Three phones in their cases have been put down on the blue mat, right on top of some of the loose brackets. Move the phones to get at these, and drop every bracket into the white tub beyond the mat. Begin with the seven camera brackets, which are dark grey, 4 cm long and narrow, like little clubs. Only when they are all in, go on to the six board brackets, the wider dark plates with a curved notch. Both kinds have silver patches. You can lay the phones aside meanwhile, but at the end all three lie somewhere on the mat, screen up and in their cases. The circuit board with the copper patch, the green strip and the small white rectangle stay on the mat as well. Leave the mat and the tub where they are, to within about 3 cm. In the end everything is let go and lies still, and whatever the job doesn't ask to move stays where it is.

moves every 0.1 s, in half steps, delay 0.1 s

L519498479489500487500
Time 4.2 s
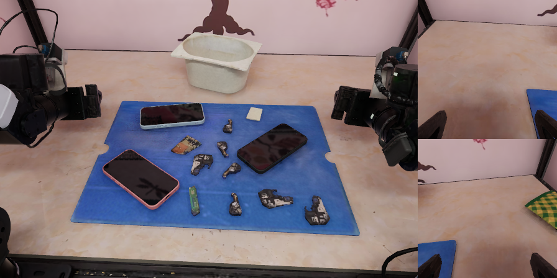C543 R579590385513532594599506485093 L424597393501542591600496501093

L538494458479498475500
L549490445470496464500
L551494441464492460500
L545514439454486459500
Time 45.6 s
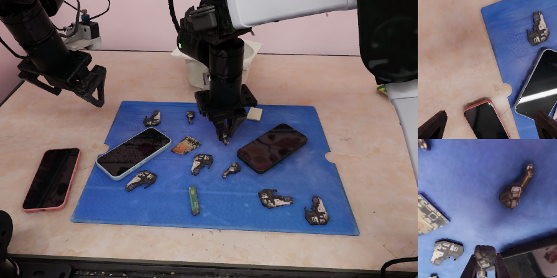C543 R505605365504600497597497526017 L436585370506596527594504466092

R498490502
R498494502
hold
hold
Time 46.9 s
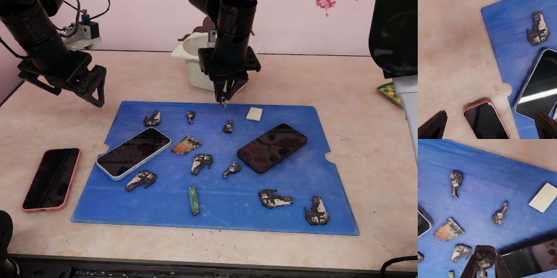C543 R504588380492599511598505521017 L436585370506596527594504466092

R503458580527498514490 L549500515
R497460590531498514490 L563504524500488498460
R494460599535498516490 L568510528500480498460
R492460605537498516490 L574516532500474498461
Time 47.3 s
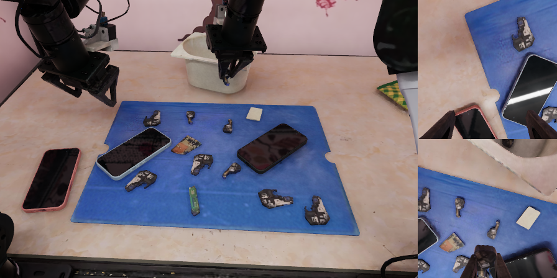C543 R505581390486597522598510520017 L445587372507597524594502465063

R492472609537498514490 L574518532502468498481
R492480613537498514490 L574518536504462498490
R491488617537498512490 L572518538504458498500
R489506621535498510490 L572520538506454498500
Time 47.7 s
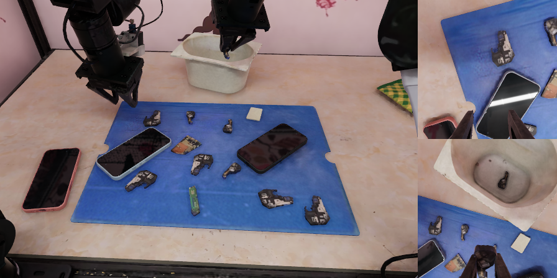C543 R506571403478590538597514521017 L458591375505598521597501475035

R487518625535498508490 L572522536506452498500
R489522625535498508490 L570524534508452498500
R489528623535498508490 L570526534508454500500
R491528619535500508490 L564526534508456500500
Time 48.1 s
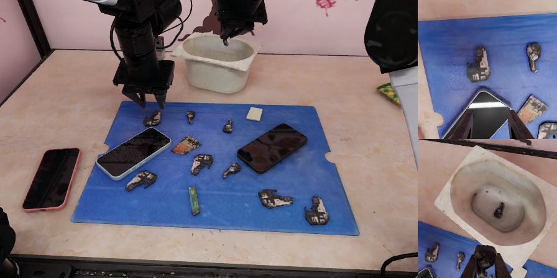C543 R506571417475583550596516522017 L471596379502598522600500493035

R489524595528498506490 L542516528508466500500
R487532581526498505490 L533514522508472500500
R488536571524498505490 L527512518506476502500
R488540567522498505490 L531514522506478502500
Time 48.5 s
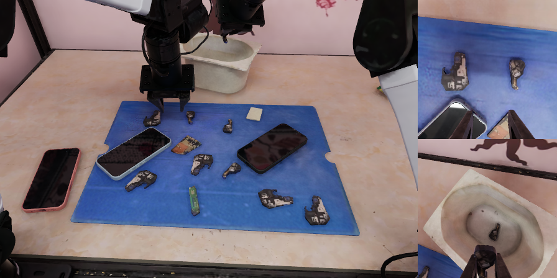C543 R506573427473577558596516523017 L479600382500597523600499508035

R493552558518500503490 L531516516506482504500
R497556548512500499490 L515512509504486504500
R498556538508500500490 L506508508504490504500
R496548532508498500490 L505506510504492504500
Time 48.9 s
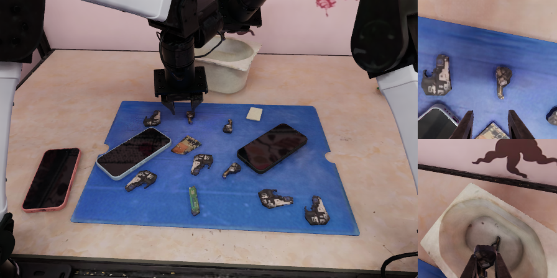C543 R505574432471572563596517524017 L484603384499597524599498514034

R498546528506498500490 L509508512504494504500
R498546528506500498490 L511512511504496504500
R499546526506500498490 L513512509504498504500
R499548526 L513512509504498504500
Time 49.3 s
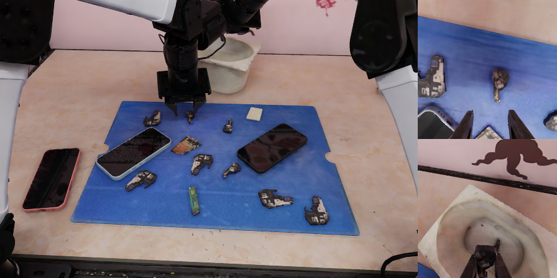C543 R505575433471571564595517524017 L486605385498597523599498516034

R497550524 L509506510506496504500
R499546524504500498519 L505502510506496504500
R499546524504500498519 L500500508506496504500
R499546524504500498517 L498498508504498504500
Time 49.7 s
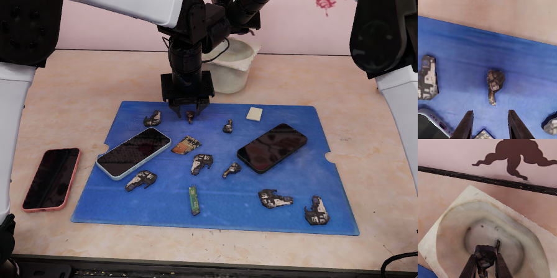C543 R505575433471571564595517525026 L487606385498597524599498516035

R499548522 L498500508504498504500
R501544520 L498500508504498504500
R501526514 L498500504
R501500512
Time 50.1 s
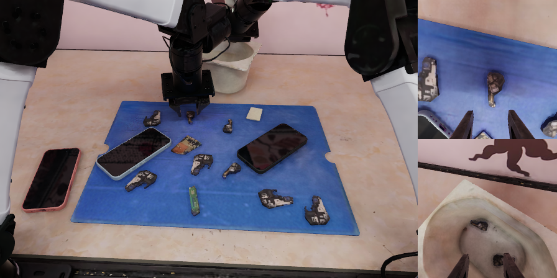C543 R505582435472572563596516525035 L487606386497597525599499517034

R498482508506500502500
R498482504
R500486500
R500488500
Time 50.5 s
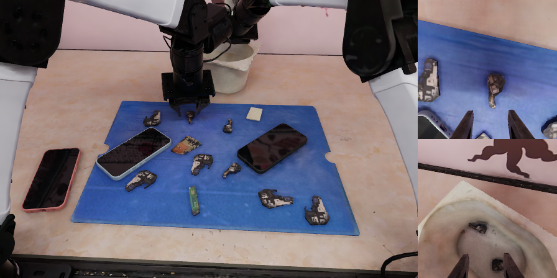C543 R505583436471571565596516525035 L487606386496597526599499517034

R500488500
R500488500
R500490500
R500490500
R500490500
R500490500
R500492498
R500494498
R502496498
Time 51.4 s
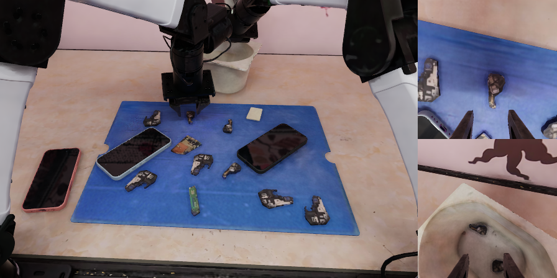C543 R505582437471570565595516525035 L487606386496597526599499517034

R502496498
hold
hold
hold
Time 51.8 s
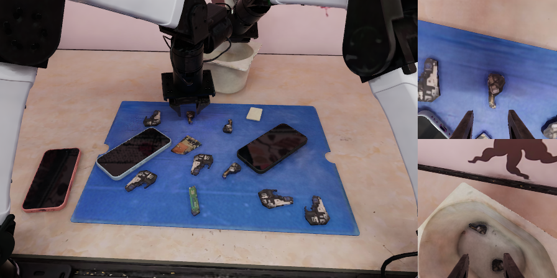C543 R505582436471571565596516525035 L487606386496597526599499517034

R500496498
R500496500
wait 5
R517480485498502498500
R534464472496504498500
R556460455492506496500
R569464444490508497500
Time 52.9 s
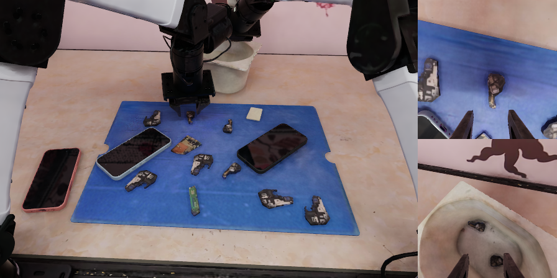C543 R508579435472571564596515524035 L487606386496597526599499517034

R573484440488508495500
R571504438484508493500
R568522436482508493500
R568528434480508493500
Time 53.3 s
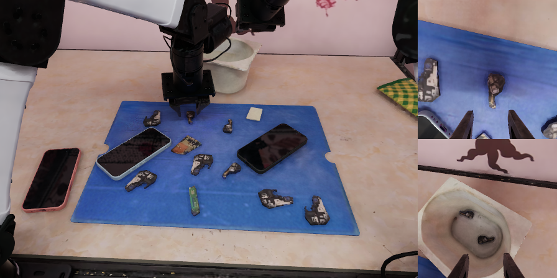C543 R519572427477574563597515519035 L487606386496597526599499517034

R570530434480508493500 L499504522500508500508
R570524436482510493500 L501508544500518500508
R568524434480510493500 L500522540500518500505
R568528432480510493500 L493534524498512500500
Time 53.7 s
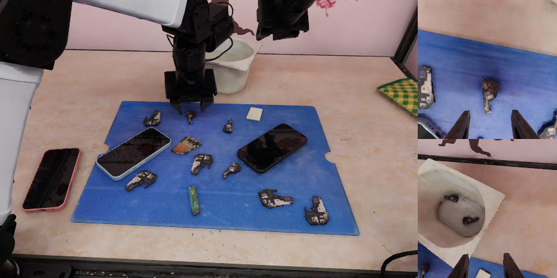C543 R531573418482579559598513512035 L488606389497596526599499513042

R570532432478510493500 L492538508498508500500
R572538430478512493500 L498538502
R570540430476512493500 L496538498
R568540428476512493500 L494536498
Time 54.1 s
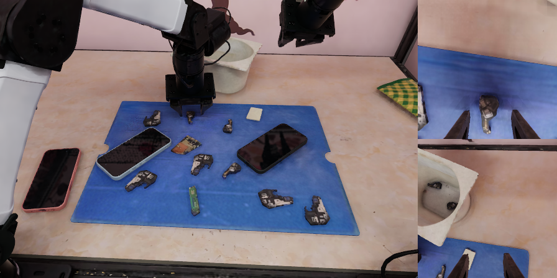C543 R543573409487583554599512505035 L488611392498596526599499510042

R568542430476514495500 L494530494
R570544428476514495500 L492528494
R570546428478514495500 L489532487
R568548426478514495500 L487536481
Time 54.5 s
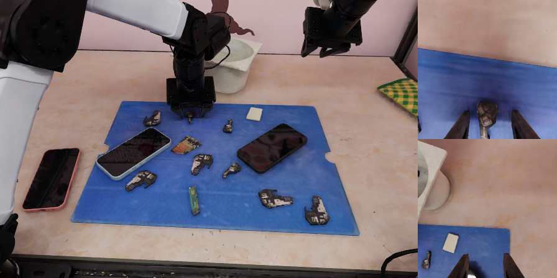C543 R554576400493587549599510497035 L489612392499596527599498510042

R566548426478516497500 L485542477496502502494
R566550428478516497500 L482546471494502504494
R551546441482514499500 L484548473492502504487
R533542452484508499500 L486548473490502505490
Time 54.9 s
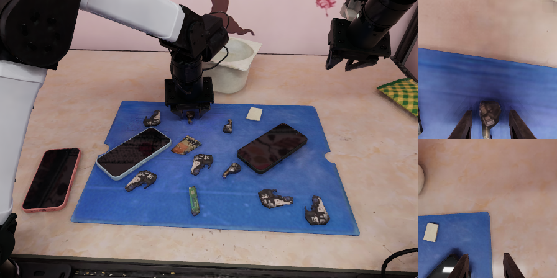C543 R566579392498590544599509487035 L488612392499595530599497510035

R514536469486504499500 L487548475488502503485
R505532478488502499500 L491550474488502503490
R501530480488500499500 L491550474486502501477
R501530480488500499500 L492552472486502501482
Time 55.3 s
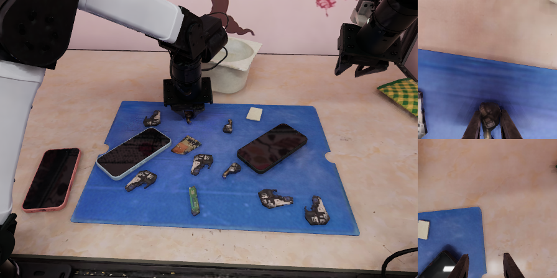C543 R569580389499590543598509484035 L487612392498595532599499511017

R501530480488500499500 L495526482486502501484
R501530480488500499500 L499506488486504501484
R501528482490500499500 L502494494486504501484
R499520488492500500500 L502482492488504501490
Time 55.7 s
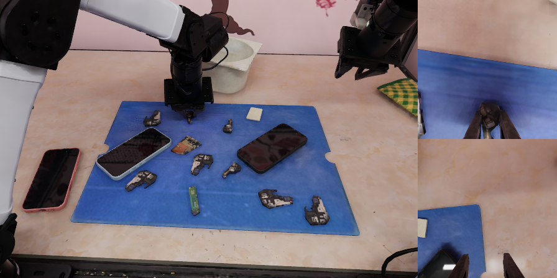C543 R569581388499591541598508484035 L488612392499595530599498510016

R500514494 L495470490490502503490
R500508498 L491466490494502502490
R500506500 L489468491494502502490
R498506500 L489472491
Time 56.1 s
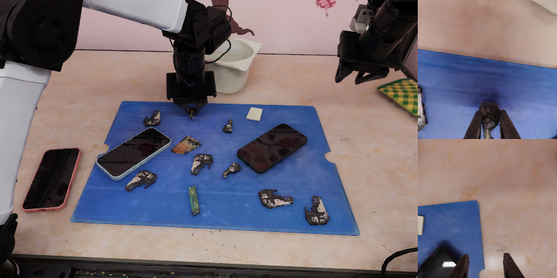C543 R569583386499592539598508484035 L489609392499596527600499510016

R498506500 L492468494
R498506500 L494470498
R500506500 L494470498
R500506500 L494468498
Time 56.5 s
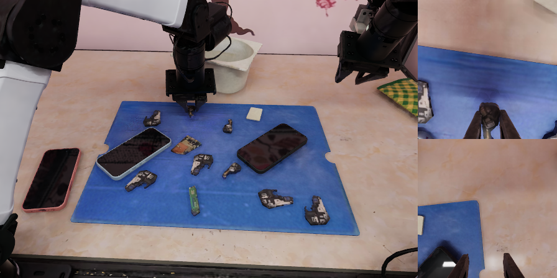C543 R569583386499592539598508484035 L488607392498597526600500510016

R500504500 L494466498
L494470498
L494474498
L494478498
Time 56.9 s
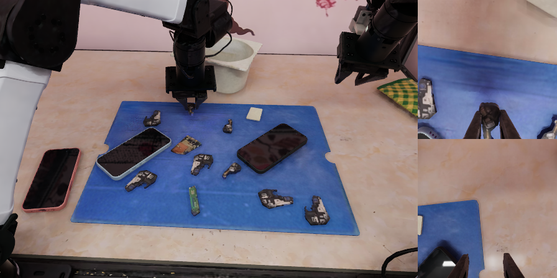C543 R569583386500592539598507484035 L488606391497597525600500510016

L494478500
L494478500
L494478500
L496478502
L496478502
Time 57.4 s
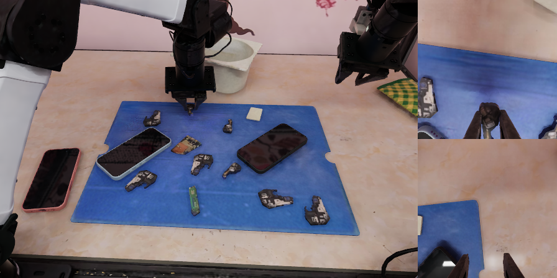C543 R569583386500592539598507483035 L488606391497597524600501509016

L498480502
L500486502
L500496500
hold
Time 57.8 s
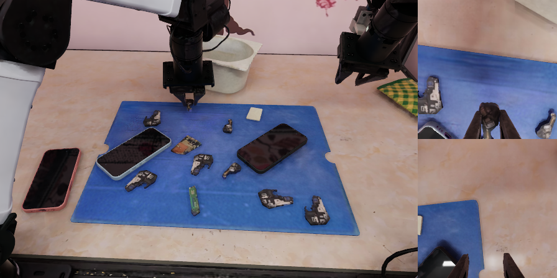C543 R569583386500592539598507483035 L488602391498597526600499509016

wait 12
R470500498498498500500 L505476512504504496490
R440500495496494500500 L509448524510508493490
R419498493494494500500 L512422535513510489490
R405498493494496500507 L519406545519514485490
R412496497494500498507 L519400547521518485490
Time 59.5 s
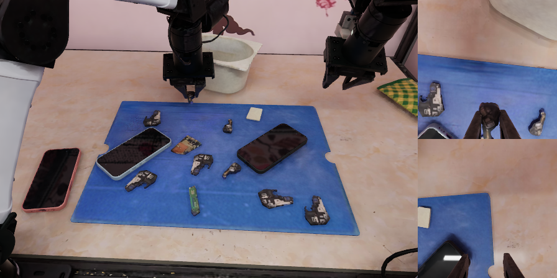C543 R561585385497594535599507487036 L489597395502596529600496506017

R418498499494504498500 L519402545521520485490
R420506497494508496500 L523408553523520485490
R422512494494512496500 L527414559525522485490
R422514494494512494500 L530420562527522484490
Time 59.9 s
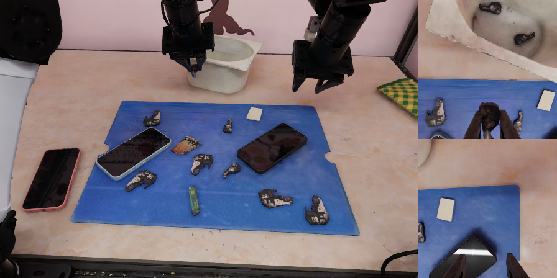C543 R546587383497595530599506489041 L491584403512592538599488498017

R422516496496514494500 L534436574529522484490
R422518496498514494500 L539454584529522484490
R424520496498516494500 L543470594529522486490
R426522496498516492500 L546498598527520488490
